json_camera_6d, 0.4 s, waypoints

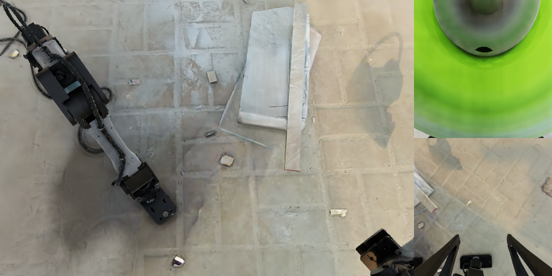R 355 229 712, 39 2 92, 63 73 -28, 79. L -451 -190 1172, -18 12 98, 78 -59 22, 60. Camera 1064, 0 -35 -94
{"right": {"position": [0.355, 0.229, 0.712], "rotation": [0.675, -0.688, -0.268, 0.628, 0.726, -0.283], "gripper": 0.079}, "left": {"position": [-0.451, -0.190, 1.172], "rotation": [-0.604, -0.797, -0.009, 0.777, -0.591, 0.217], "gripper": 0.060}}

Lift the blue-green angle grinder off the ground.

{"right": {"position": [0.354, 0.228, 0.713], "rotation": [0.674, -0.689, -0.266, 0.630, 0.725, -0.278], "gripper": 0.079}, "left": {"position": [-0.453, -0.207, 1.138], "rotation": [-0.593, -0.804, -0.039, 0.779, -0.586, 0.223], "gripper": 0.019}}
